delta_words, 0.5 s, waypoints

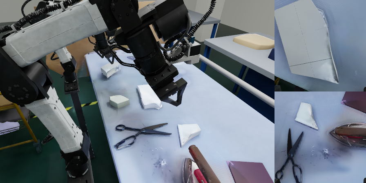R 80 264 366, 45 88 15, 33 -1 -94, 94. L -182 442 941, 12 97 19, 69 6 -72, 93. Camera 570, 0 59 81, 100 0 0

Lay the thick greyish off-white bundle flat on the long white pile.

R right 0 L left 11 up 5 away 30 tipaway 2 ccw 11 tipright 4
